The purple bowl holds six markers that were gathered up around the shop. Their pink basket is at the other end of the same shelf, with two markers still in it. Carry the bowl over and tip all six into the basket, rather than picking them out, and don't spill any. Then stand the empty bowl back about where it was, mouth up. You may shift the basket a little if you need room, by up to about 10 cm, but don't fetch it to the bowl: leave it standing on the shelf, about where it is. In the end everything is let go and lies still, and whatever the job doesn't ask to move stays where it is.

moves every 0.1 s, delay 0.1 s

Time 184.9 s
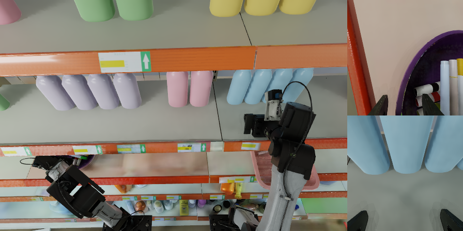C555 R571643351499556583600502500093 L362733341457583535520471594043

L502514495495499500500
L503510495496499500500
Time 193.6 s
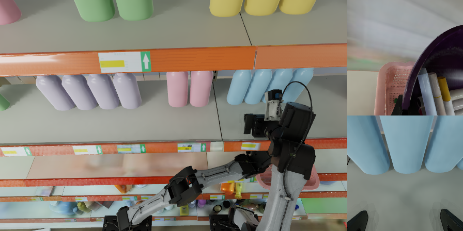C555 R571643351499556583600502500093 L594700366532526591590461480007

L515506527515505510494
L514508526516507515494
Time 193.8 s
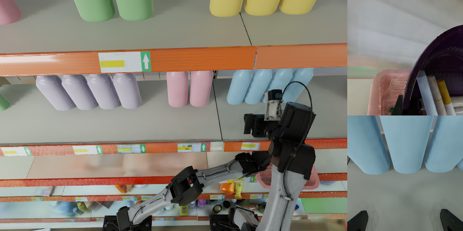C555 R571643351499556583600502500093 L596698370533519592590463476007

L514507522517508517494
L514503516518509516494
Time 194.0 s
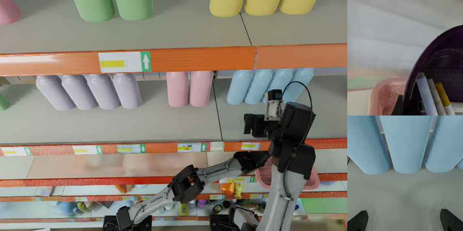C555 R571643351499556583600502500093 L597699375534514593591470471007

L515500511519509516494
L515503506519510517494
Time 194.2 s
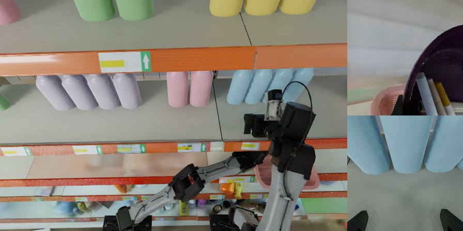C555 R571643351499556583600502500093 L598698378536507593592479466007

L515509504519510518494
L512491500520510515494
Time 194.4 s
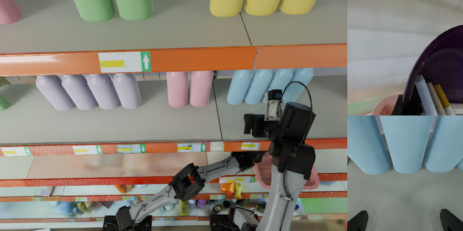C555 R571643351499556583600502500093 L600694379541498591591490459007

L509478497521510513494
L508477493521510512494
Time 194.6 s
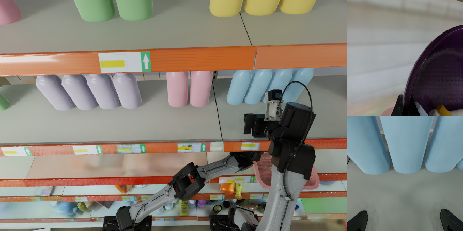C555 R571643351499556583600502500093 L600692380544491589589499455007

L507470490522510511494
L506465485522511509494
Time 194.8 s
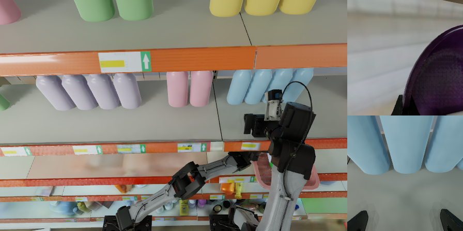C555 R571643351499556583600502500093 L601692380549486586587509452007

L505461483523511508494
L504462480524510507494
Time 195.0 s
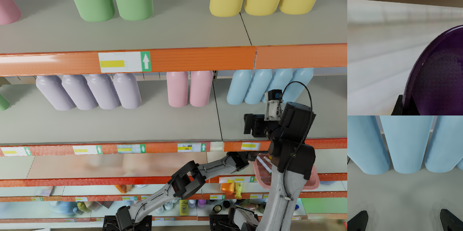C555 R571643351499556583600502500093 L602690378553481583585516449007

L504467479524509507494
L504473477524509507494
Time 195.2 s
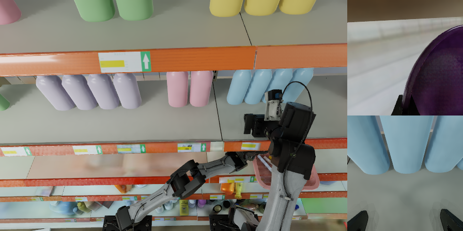C555 R571643351499556583600502500093 L602686376557474578582524448007

L504476476524509507494
L502476475524508506494
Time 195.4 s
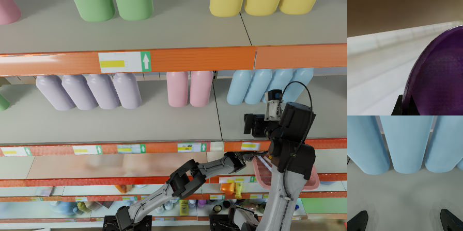C555 R571643351499556583600502500093 L603685372562467571578535448007

L501473475525508505494
L499471474525507504494
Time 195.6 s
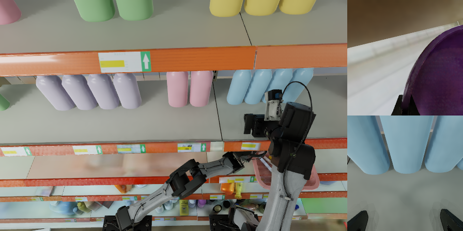C555 R571643351499556583600502500093 L603684369566461564575543449007

L498472473525507504494
L498476475522506503494
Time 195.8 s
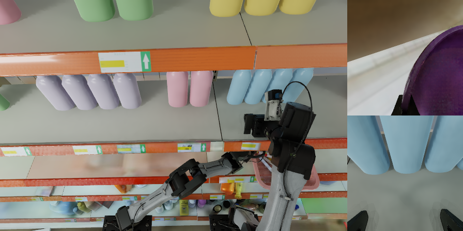C555 R571643351499556583600502500093 L603681367568456559573548451007

L498480478520505503494
L502497486512503504494
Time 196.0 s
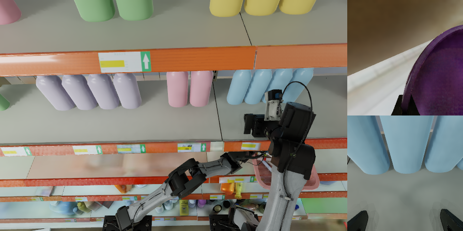C555 R571643351499556583600502500093 L602679363571451551570555455007

L505512493505502505494
L504510496502501503494
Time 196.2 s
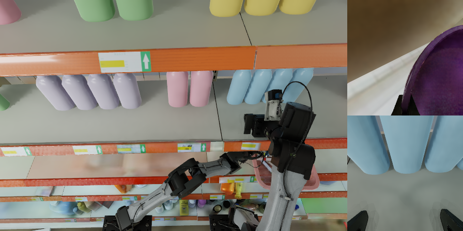C555 R571643351499556583600502500093 L603679361572451548569558457007

L503508497
L503508498
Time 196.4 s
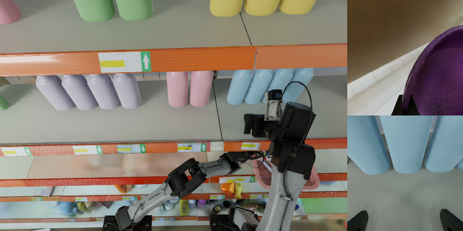C555 R571643351499556583600502500093 L603679361572451548569559457007

L503508497
L503508497
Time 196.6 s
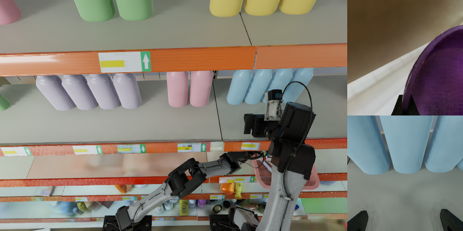C555 R571643351499556583600502500093 L603679361572451548569559457007

L503508497
L503508498
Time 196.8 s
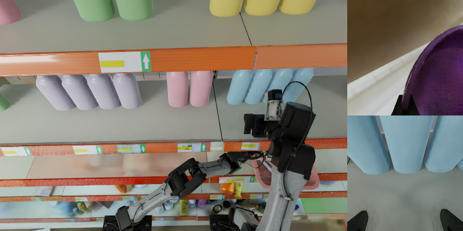C555 R571643351499556583600502500093 L603679361573451548568559457007

L503508498
L503508498
L502508498
L502508498
L502508498
L502508498
L502507498
L502507499
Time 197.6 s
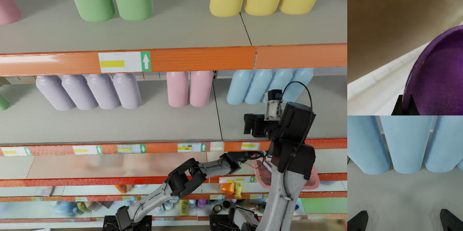C555 R571643351499556583600502500093 L603680361573451548568559457007

L502506499
L502506499
L502506499
L502506499
L502506499
L502506499
L502506499
L501506500
L501506500
L501505500
L501505500
L503511501493500499494
L505517502485499498494
L501505508475497491494
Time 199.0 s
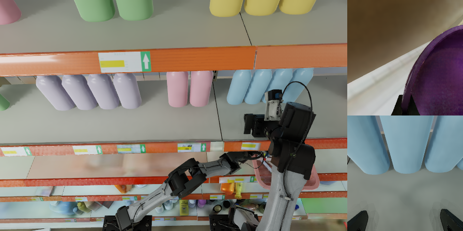C555 R571643351499556583600502500093 L603681362573452549568558455007

L498489509467496485494
L495487508462494480494
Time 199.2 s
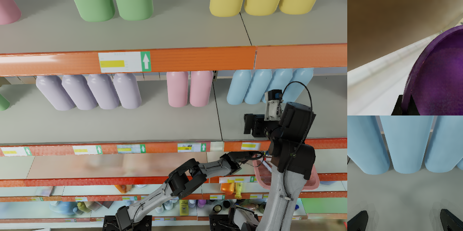C555 R571643351499556583600502500093 L604684363572458555569553450007

L491481507460493476494
L485476506461490473494
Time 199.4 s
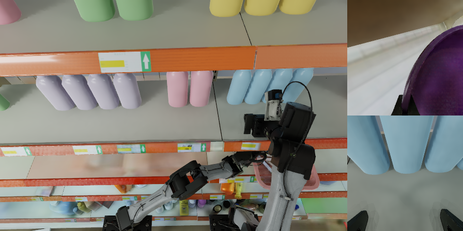C555 R571643351499556583600502500093 L605690364570468564571541443007

L482472505461488471494
L477467501463486468494
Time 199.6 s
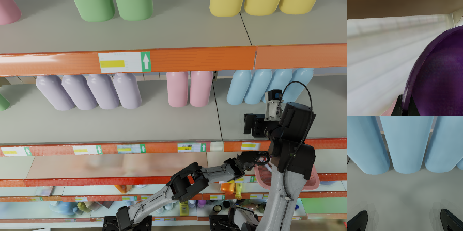C555 R571643351499556583600502500093 L605696365564479574576525440007

L475466496464485465494
L472467490465484464494
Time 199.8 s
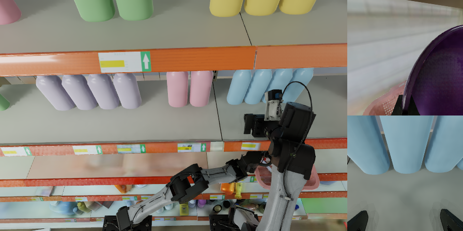C555 R571643351499556583600502500093 L603698366557489581582507443007

L469473486465483464494
L463478481467482463494
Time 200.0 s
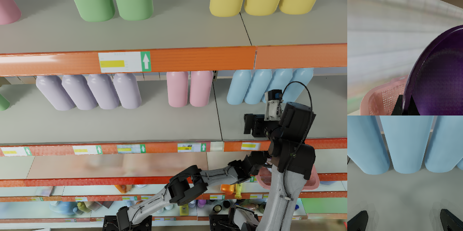C555 R571643351499556583600502500093 L599698364548501588587484453007

L458479478469481462494
L448477473471480462494
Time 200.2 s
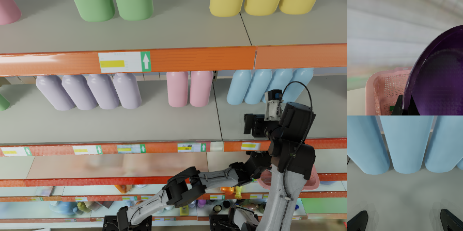C555 R571643351499556583600502500093 L596700361543509590588471461007

L440473469472479461494
L428473473474480464494
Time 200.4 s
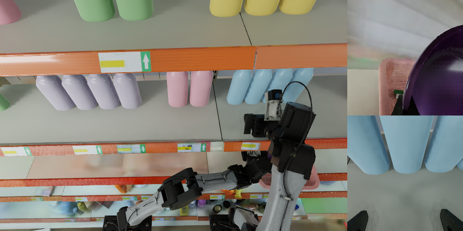C555 R571643351499556583600502500093 L585703355534523591587455479007

L421475479476481467494
L415486488479482473494
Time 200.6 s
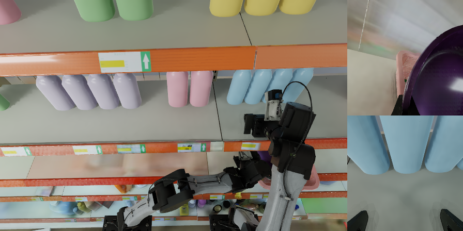C555 R571643351499556583600502500093 L576703351530530591584447490007

L414497494482483479494
L415508499483485486494
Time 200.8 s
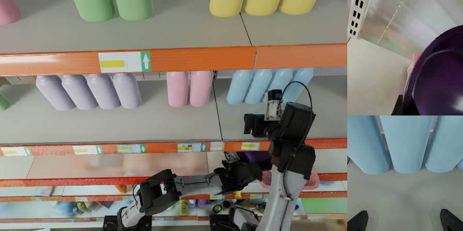C555 R571643351499556583600502500093 L559703347525539588578438505007

L414513505484486492494
L415513508485487494494
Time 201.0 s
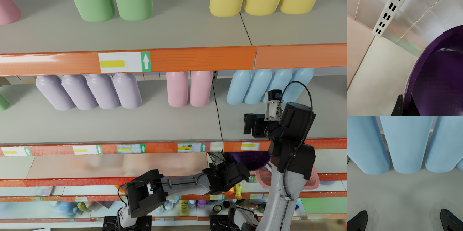C555 R571643351499556583600502500093 L544708347519548586578439517007

L417512507486488496494
L417512508487490499494
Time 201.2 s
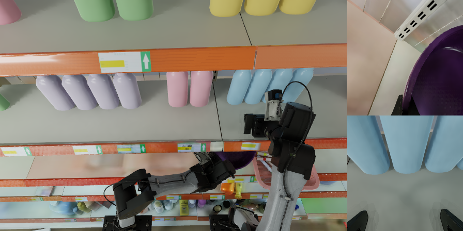C555 R571643351499556583600502500093 L534711348514554583577441525007

L417513507488491501494
L416513507488491502494
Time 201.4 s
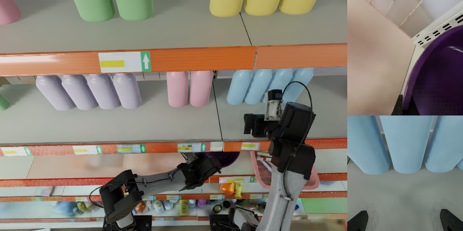C555 R571643351499556583600502500093 L516715350507562578575445536007

L417513506488491502494
L418512505489491503494
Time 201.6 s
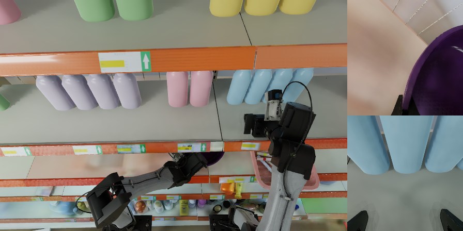C555 R571643351499556583600502500093 L501718351501568574573449545007

L418513503489491504494
L418512501490491504494
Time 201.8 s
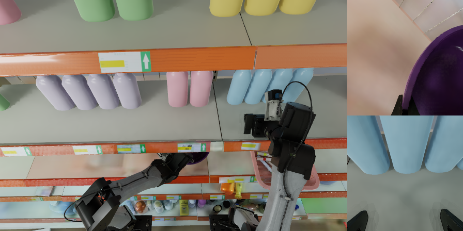C555 R571643351499556583600502500093 L490720352497571570571452552007

L418512499490491504494
L418511497491491504494
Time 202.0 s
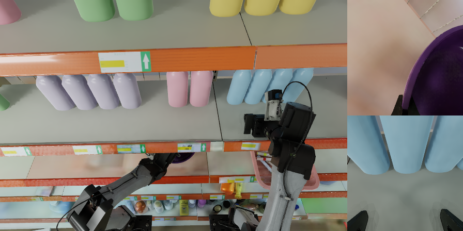C555 R571643351499556583600502500093 L472723352489576564565457562007

L419511495491491504494
L419509493493491504494
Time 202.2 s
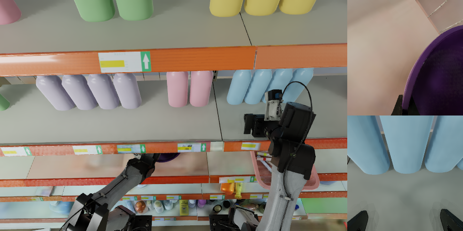C555 R571643351499556583600502500093 L461725352484578560561460568007

L420507492494491504494
L420504492494491504494
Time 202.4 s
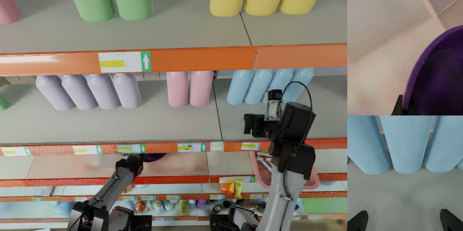C555 R571643351499556583600502500093 L446727351478581555555464576007

L420503493495491504494
L420500493496491505494
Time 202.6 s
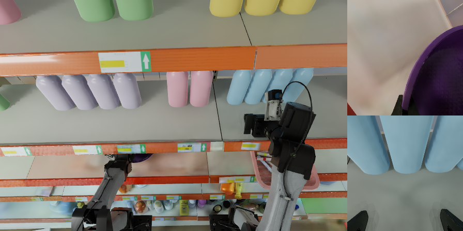C555 R571643351499556583600502500093 L427727349470582549545467583007

L420499492496491505494
L419496492497492504494
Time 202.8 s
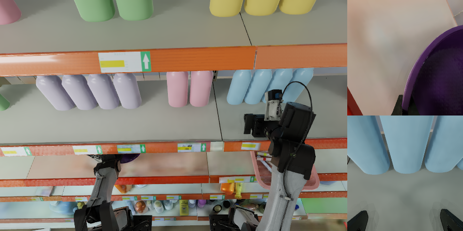C555 R571643351499556583600502500093 L413730346465584542538471588007

L417489496500492505494
L416485497502493505494
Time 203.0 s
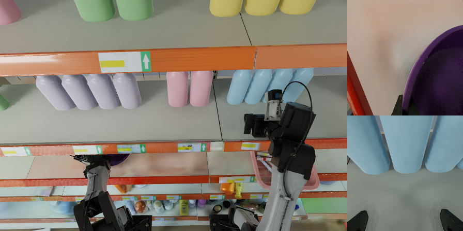C555 R571643351499556583600502500093 L403730344462584539532473591007

L416486495502493505494
L423487494503495505494
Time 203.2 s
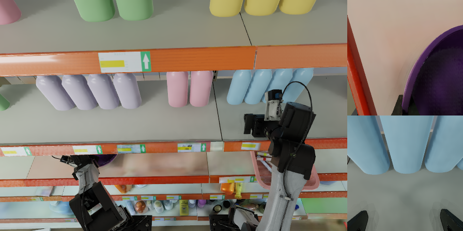C555 R571643351499556583600502500093 L388730342458583536525473593006

L430487494503496505494
L445488496503498505494
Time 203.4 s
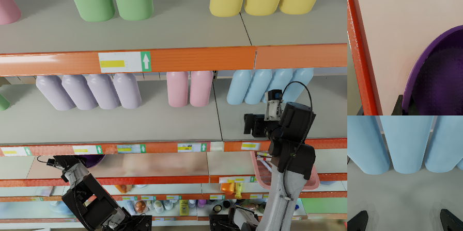C555 R571643351499556583600502500093 L373730338454582533519473594006

L455488499503498505494
L473488502502500503494
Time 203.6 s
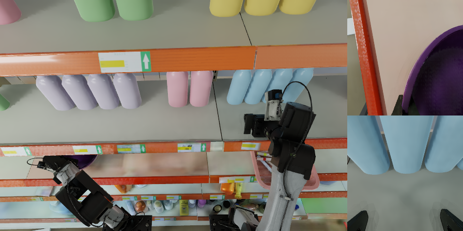C555 R571643351499556583600502500093 L367730337452582533518473595006

L484488504502501503494
L491488505502501503494
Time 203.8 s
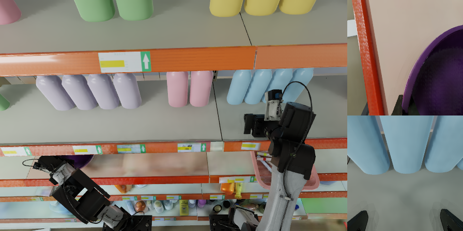C555 R571643351499556583600502500093 L363729337451581533518473594006

L493490503
L492490503
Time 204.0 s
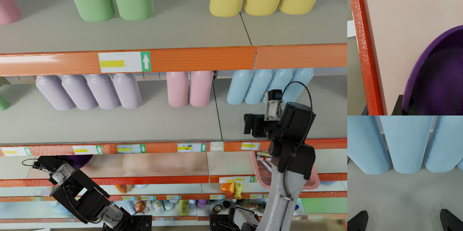C555 R571643351499556583600502500093 L363729337452581533518473594006

L492490503
L492490503
L492489503
L492490503
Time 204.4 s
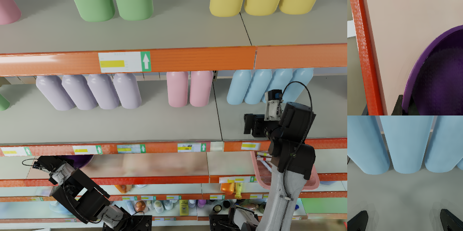C555 R571643351499556583600502500093 L363729337452581533519473594006

L493491502
L494492502
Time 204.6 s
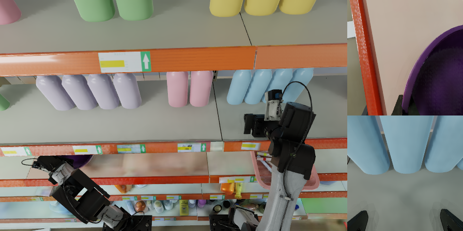C555 R571643351499556583600502500093 L363729337451581533519472594006

L494492502
L494492502
L494492502
L494492502
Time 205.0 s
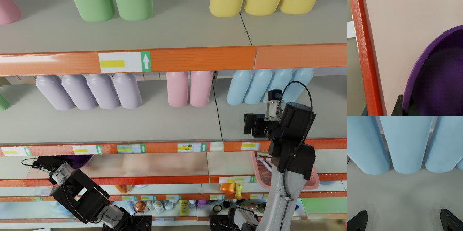C555 R571643351499556583600502500093 L363728337451580533519472594006

L495493502
L498496501
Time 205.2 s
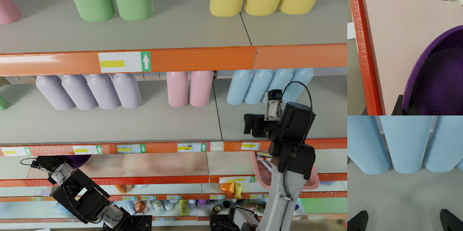C555 R571643351499556583600502500093 L362727338450580534519472594006

hold
hold
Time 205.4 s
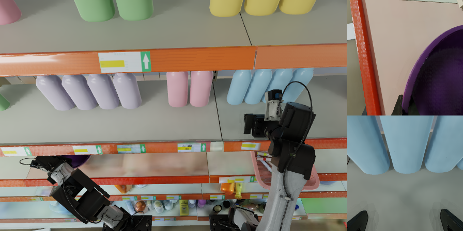C555 R571643351499556583600502500093 L361727338450580534519472594006

hold
L502507503499501498494
L505515506497503496494
L506521506496503495494
L507523505496503494494
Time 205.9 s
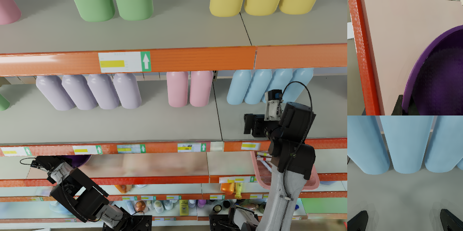C555 R571643351499556583600502500093 L361730338452582533519473594006

L507519505496502495494
L506515505497502496494
